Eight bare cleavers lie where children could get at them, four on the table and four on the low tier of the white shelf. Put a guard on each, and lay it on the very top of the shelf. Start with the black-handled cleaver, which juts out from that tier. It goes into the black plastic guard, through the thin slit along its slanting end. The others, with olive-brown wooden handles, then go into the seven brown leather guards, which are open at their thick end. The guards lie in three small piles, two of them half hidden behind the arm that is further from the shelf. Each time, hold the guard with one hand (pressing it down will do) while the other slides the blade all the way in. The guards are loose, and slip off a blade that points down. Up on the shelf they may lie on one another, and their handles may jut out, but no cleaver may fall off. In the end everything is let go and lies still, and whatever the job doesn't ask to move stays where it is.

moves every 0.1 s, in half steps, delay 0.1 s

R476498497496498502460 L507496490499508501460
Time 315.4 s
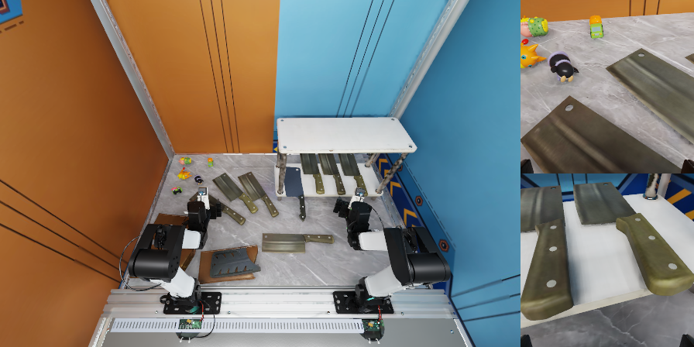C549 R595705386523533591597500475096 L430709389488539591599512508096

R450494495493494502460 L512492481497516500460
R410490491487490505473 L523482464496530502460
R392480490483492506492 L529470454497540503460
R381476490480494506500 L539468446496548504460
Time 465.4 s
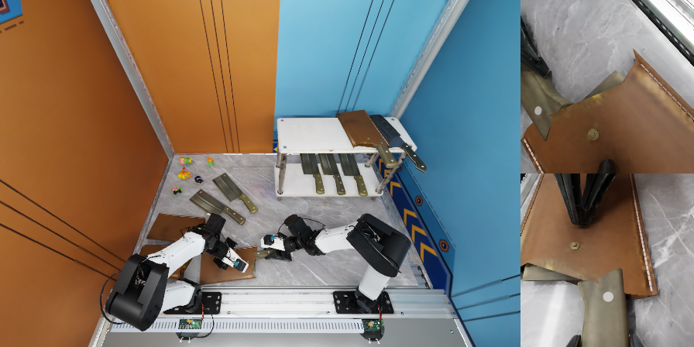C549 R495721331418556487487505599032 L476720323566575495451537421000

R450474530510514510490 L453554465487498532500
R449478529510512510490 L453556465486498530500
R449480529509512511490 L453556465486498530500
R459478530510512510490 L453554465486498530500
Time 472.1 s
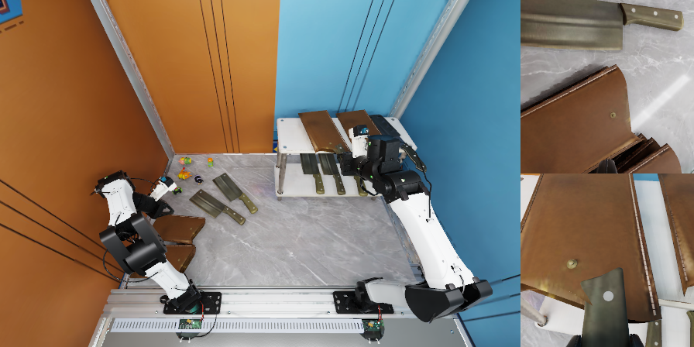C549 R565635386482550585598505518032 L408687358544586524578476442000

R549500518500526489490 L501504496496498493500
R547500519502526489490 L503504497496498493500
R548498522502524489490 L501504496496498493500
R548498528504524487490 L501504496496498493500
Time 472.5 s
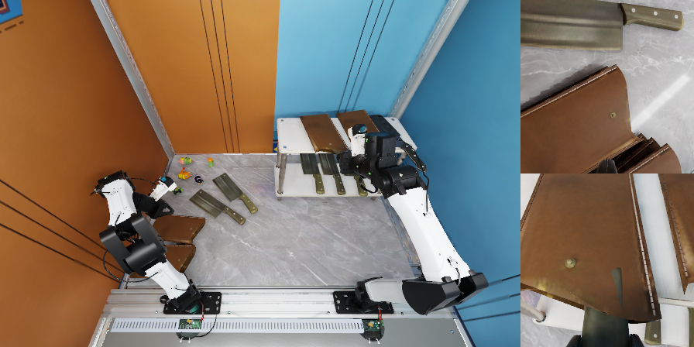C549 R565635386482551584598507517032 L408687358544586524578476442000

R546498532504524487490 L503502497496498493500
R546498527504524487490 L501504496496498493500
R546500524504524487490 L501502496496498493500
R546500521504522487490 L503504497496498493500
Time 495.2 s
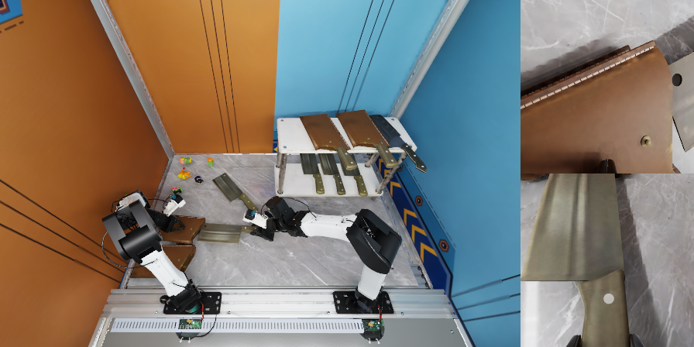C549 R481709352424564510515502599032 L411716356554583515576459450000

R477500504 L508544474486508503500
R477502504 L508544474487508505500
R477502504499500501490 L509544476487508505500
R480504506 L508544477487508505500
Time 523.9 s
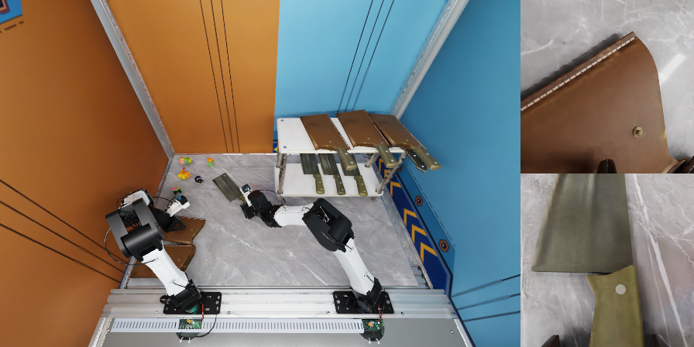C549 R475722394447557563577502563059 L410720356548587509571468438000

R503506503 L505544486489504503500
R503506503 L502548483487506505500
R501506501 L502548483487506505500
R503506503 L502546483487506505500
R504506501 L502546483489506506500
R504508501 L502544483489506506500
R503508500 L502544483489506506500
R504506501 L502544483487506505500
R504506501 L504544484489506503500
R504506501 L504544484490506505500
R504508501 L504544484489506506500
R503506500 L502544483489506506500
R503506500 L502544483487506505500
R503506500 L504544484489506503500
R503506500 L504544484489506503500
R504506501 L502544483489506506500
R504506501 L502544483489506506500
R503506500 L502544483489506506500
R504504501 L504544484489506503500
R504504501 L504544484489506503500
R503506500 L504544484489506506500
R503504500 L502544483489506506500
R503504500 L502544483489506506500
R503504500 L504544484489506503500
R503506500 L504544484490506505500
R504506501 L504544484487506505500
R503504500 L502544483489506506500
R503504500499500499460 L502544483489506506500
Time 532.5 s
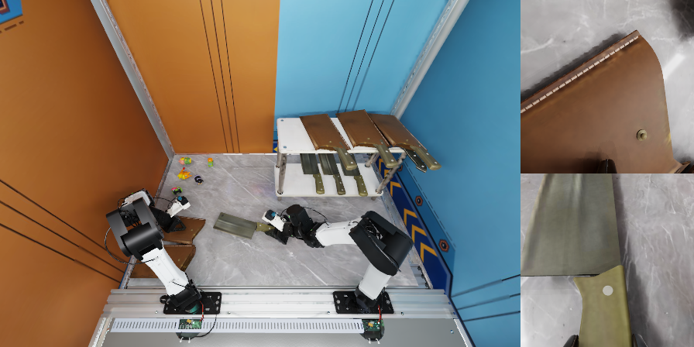C549 R497717355422557524531502595035 L410721356548587509571467438000

R442514465497474500490 L501556479485506508500
R454514482496484502490 L501556479486508509500
R470510491494490503490 L501556479486508509500
R484508494494492503490 L501556479486508506500
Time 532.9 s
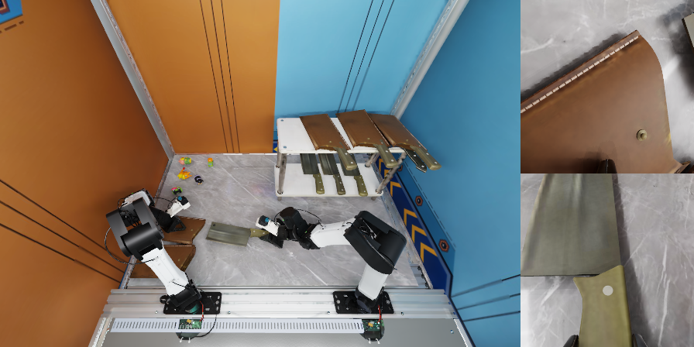C549 R492718351420558518523501597035 L410721356548587509571467438000

R487506496494492503490 L499554477485508508500
R487506496494492503490 L499556477485506508500
R486506495494492503490 L501554479485506508500
R484506494494492503490 L501556479485508508500
R484506494494492503490 L501556479485508508500
R486506495494492503490 L499554477485508508500
R487506496494494503490 L501556479485506508500
R486506495494494503490 L501556479485506508500
R486506495494492503490 L501554479485508508500
R487506496494492503490 L499554477488508508500
R487506496494492503490 L501556479486508506500
R486506495494492503490 L501556479485506508500
R484506494494492503490 L501554479485508508500
R484506494494492503490 L501554479485508508500
R486506495494492503490 L501556479485508508500
R486506495494492503490 L499556477485506508500
R486506495494494503490 L499556477485506508500
R486506495494492503490 L501554479485508508500
R487506496494494503490 L501554479485508508500
R487506496494492503490 L501556479485508508500
R486506495494492503490 L499556477485506508500
R486506495494492503490 L501556479485506508500
R482508499494492503490 L501554479485508508500
R477512504493492504490 L501554479485508508500
R466512504493492504490 L499556477486508509500
R458508502493492504490 L501556479485506508500
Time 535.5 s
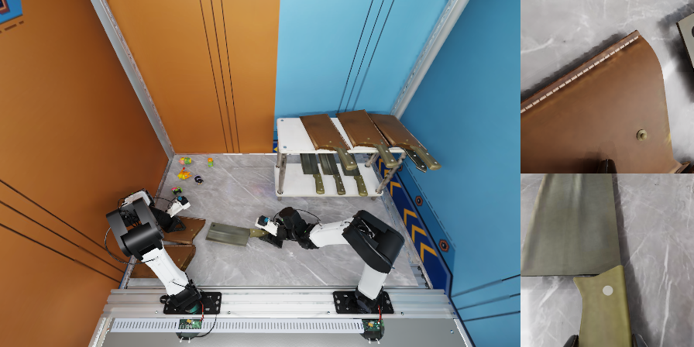C549 R491719352421559518523501597035 L410721356548587509571467438000

R455502502495492506490 L501554479485508508500
R453500500495492506490 L501554479485508508500
R465504497493492504490 L499556477486508509500
R474508495492494503490 L501556479485506508500
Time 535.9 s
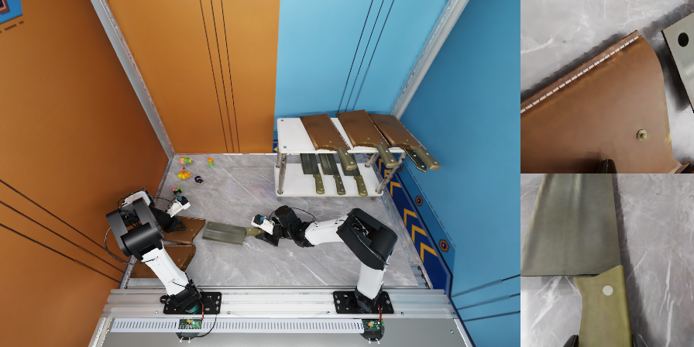C549 R486718353420557517521500598035 L410721356548587509571467438000

R483510495492496503490 L499556477485506508500
R484510494492496503490 L499556477485508508500
R484510494493496502490 L501556479488508508500
R484510494493494502490 L501554479485508508500
R484510494492494503490 L501556479485508508500
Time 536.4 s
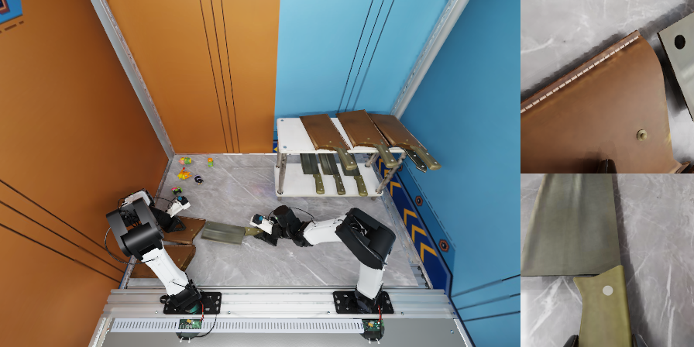C549 R486718353420557518522500598035 L410721356548587509571467438000

R484510494492494503490 L501556479485508508500
R484510494492494503490 L499554477485506508500
R484508494492494503490 L499556477485506508500
R484508494492494503490 L501556479485508508500
R484508494492494503490 L501554479485508508500
R484508494492494503490 L501554479486508509500
R484508494492494503490 L499556477485506508500
R486506492493494504490 L501556479485506508500
R490502490494494503490 L501556479485508508500
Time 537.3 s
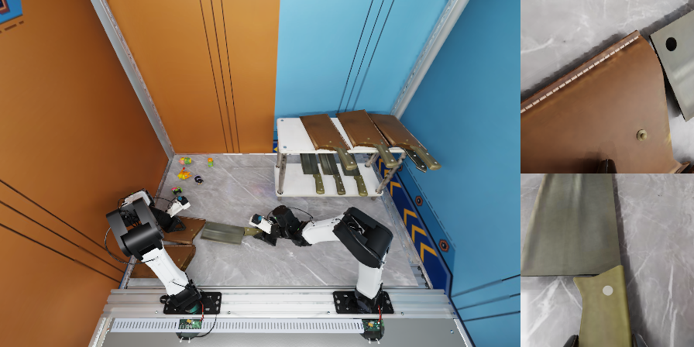C549 R485720354420558516521502598035 L410721356548587509571467438000

R493498490497496503490 L501554479488508508500
R493494493 L499554477486508509500
R494496495 L501556479485508508500
R496496496 L501556479485508508500
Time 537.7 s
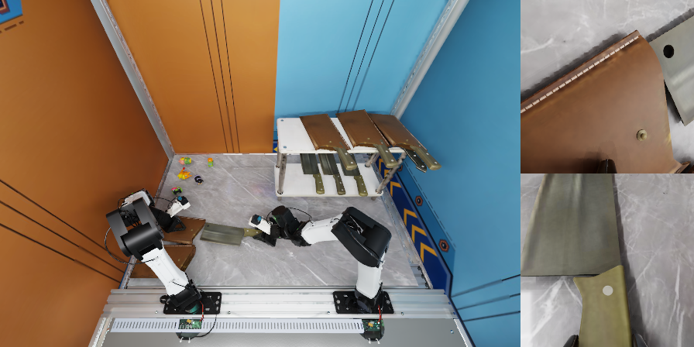C549 R485720353420558515521502598035 L410721356548587509571467438000

R496496496 L499556477485506508500
R496496496 L501556479485506508500
R496496496 L501554479485508508500
R496496496 L501556479485508508500
R496496496 L499554477486508509500
R496496496 L499554477485508508500
R497496497 L501556479485508508500
R497496497 L499556477485508508500
R497496500 L501554479485508508500
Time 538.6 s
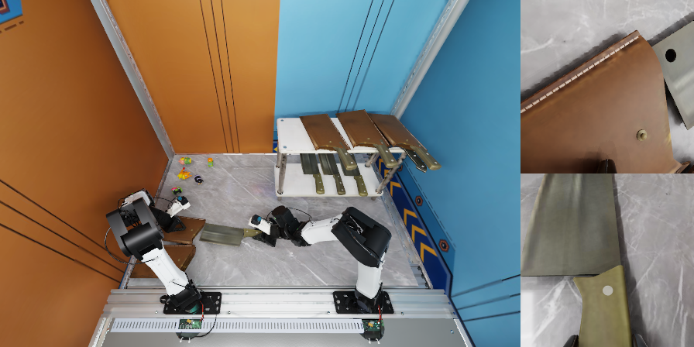C549 R484720352420558514520503598035 L410721356548587509571467438000

R497496500 L501554479485508508500
L501556479485508508500
R495496506501502501490 L499556477485508508500
R489496512503506500490 L499554477485508508500
R482494511503506500490 L501554479485506508500
R481494509503506500490 L501556479485508508500
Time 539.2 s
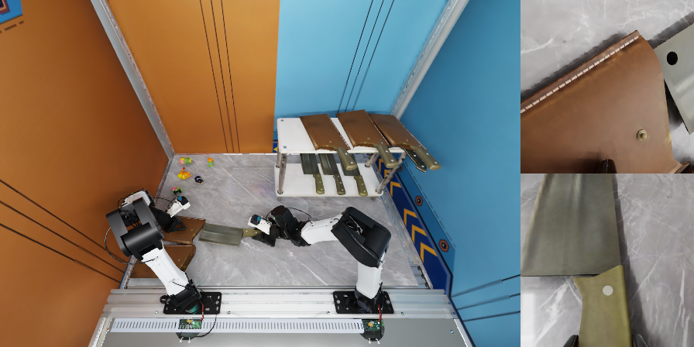C549 R483719352419557514520504598035 L410721356548587509571467438000

R483500509504506498490 L501556479485508508500
R485504510504506498490 L499554477486508509500
R484504515504506498490 L499556477485508508500
R482504516504506498490 L501556479485508508500
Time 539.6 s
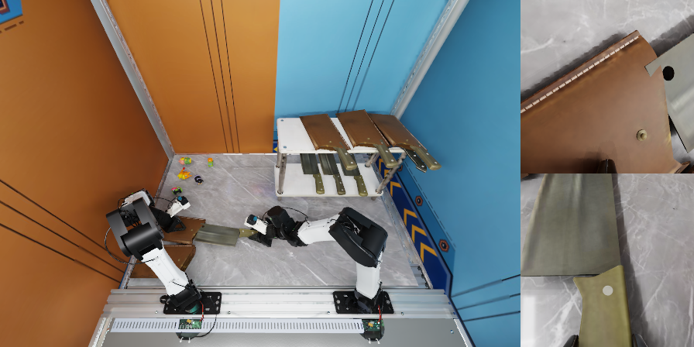C549 R479719352419556514519504598035 L410721356548587509571467438000

R481502518504508498490 L501554479485506508500
R482502516504508498490 L499554477485508508500
R482506516504508498490 L501556479485508508500
R482506516504508498490 L501554479485508508500
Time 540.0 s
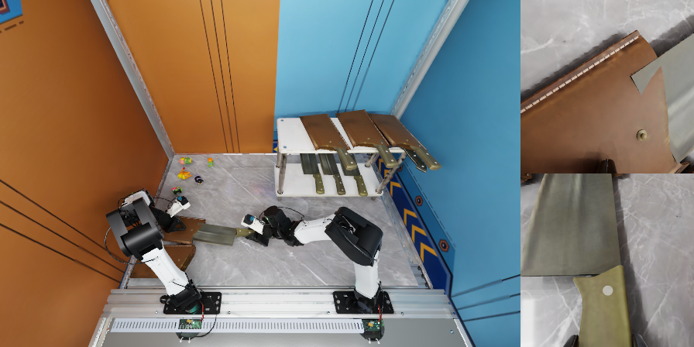C549 R477719352418556514519504598035 L410721356548587509571467438000

R475506518504506498490 L501554479485508508500
R469506515504506498490 L499556477485506508500
R471504514506506500490 L501556479485508508500
R474502514506506500490 L501554479485508508500
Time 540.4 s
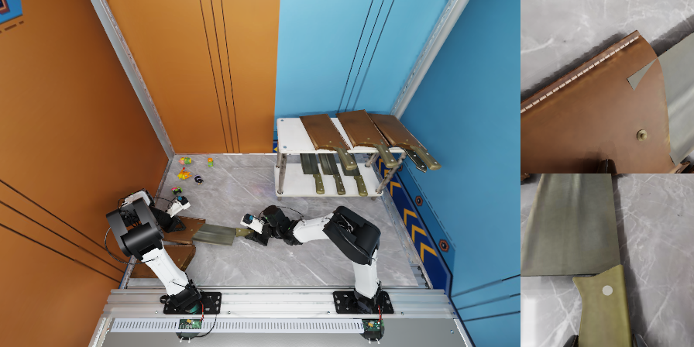C549 R476720353419557513519505598035 L410721356548587509571467438000

R475498512507506501490 L501554479486508506500
R476496511507508501490 L501554479486508506500
R476494511508508500490 L501554479486508506500
R478494512508508500490 L501554479486508506500
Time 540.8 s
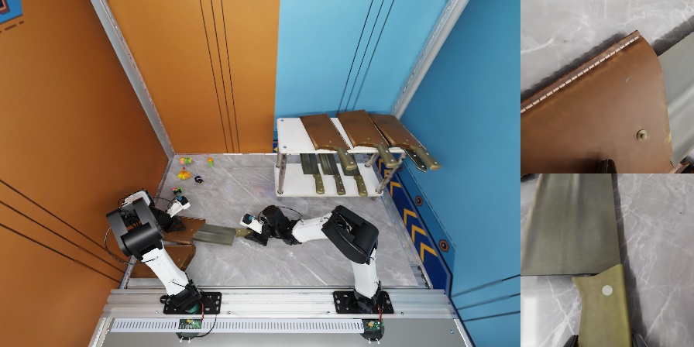C549 R476721353419557512519505598035 L410721356548587509571467438000

R476494511507508501490 L501554479486508506500
R476494511507506501490 L501554479485508508500
R476494511507506501490 L501558476485508508500
R476494511509508503490 L499562475483508509500
R478494512510508501490 L498564473483508509500
R478494512510508501490 L497568470482508511500
R490494507509508503490 L497570470482510511500
R503492506509508503490 L497572468479510511500
R517492502507506501490 L497572468479510511500
R531492502507508501490 L497572468479510511500
R544490500508506500490 L497572468479510511500
R554488498507506498490 L497572468479510511500
R566488493504502496490 L497572468479510511500
